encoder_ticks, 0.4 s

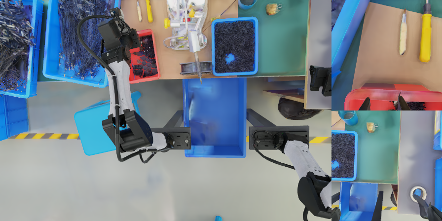R joints -12 76 98 -85 -5 -12, 270 -270 323, 47 0 -88, 2 -100 1, 92. L joints 16 109 76 -30 6 5, 439 343 86, 46 3 -88, 16 -99 5, 28. Camera 257 61 1032, -12 16 -98, -4 -99 -16
1909,2917,3161,1086,1987,1916,92,2231,3289,2909,1708,2116,2108,28

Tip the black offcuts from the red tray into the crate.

1909,2917,3161,1086,1987,1916,92,2327,3092,2665,1848,2221,2183,33
